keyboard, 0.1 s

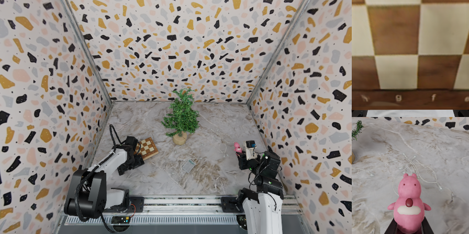R 371 716 349, -17 53 83, 98 -1 20, 27. L -226 856 316, -6 100 7, 87 2 49, 92. Camera 873, 3 77 64, 100 -4 0

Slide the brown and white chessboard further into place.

R> a12 r1 s2 q4 x5 L> a8 w10 e3
